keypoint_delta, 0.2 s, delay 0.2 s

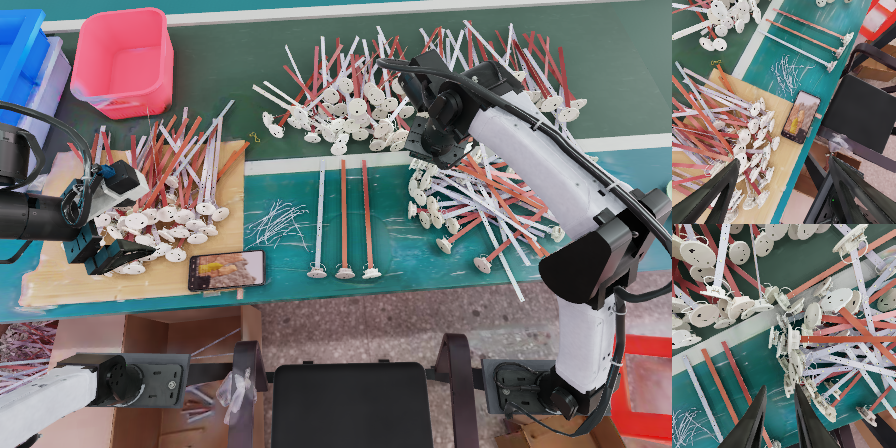R 183 575 379, 9 96 28, 93 2 -36, 26. L -314 490 194, 46 85 24, 49 -1 -87, 91. Camera 708, 0 93 37, 100 0 0

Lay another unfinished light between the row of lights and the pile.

R511514515500498511508498506 L500500500502500496498500504
